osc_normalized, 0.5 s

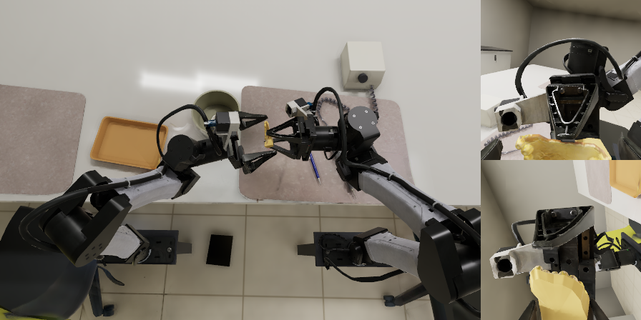R 244 -48 260, 0 100 -1, -24 -1 -97, 38. L 249 -35 265, 20 -96 21, -97 -16 17, 92. Camera -2 16 871, 30 1 -95, 1 -100 -1

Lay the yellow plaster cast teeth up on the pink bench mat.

[0.000, 0.000, 0.000, 0.000, 0.000, 0.000, 0.27, 0.001, 0.004, -0.003, 0.000, 0.000, 0.000, -1.00]
